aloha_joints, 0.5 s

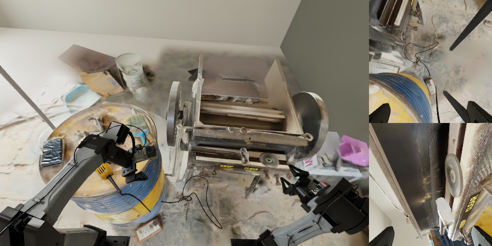R joints -58 112 35 36 -65 60, 312 -514 36, 93 22 -28, -31 9 -95, 91. L joints -15 80 70 -65 31 59, 252 151 180, 9 -55 -83, -98 -19 2, 91. Camera -60 4 838, 64 -1 -77, 2 -100 3
[-0.265, 1.397, 1.225, -1.128, 0.538, 1.032, 0.99, -1.006, 1.962, 0.609, 0.627, -1.141, 1.053, 0.99]

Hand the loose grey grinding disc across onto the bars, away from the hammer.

[-0.265, 1.397, 1.225, -1.128, 0.538, 1.032, 1.00, -1.023, 1.917, 0.620, 0.580, -1.197, 0.987, 1.00]
